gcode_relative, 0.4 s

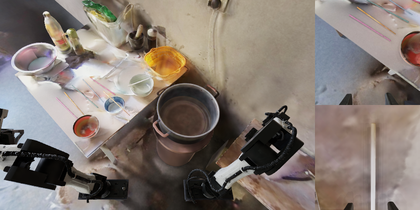R 200 -470 23, 1 -6 -100, -74 -67 3, 35. L 165 522 252, 70 -5 -71, -8 -100 -1, 34. Camera -90 10 877, 52 -1 -86, 0 -100 2

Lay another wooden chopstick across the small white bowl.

T1 G91 G1 X-1.7 Y2.4 Z-9.7 A1.4 B0.8 C0.0 S36.4
T2 G91 G1 X0.0 Y0.0 Z0.0 A0.0 B0.0 C0.0 S34.4
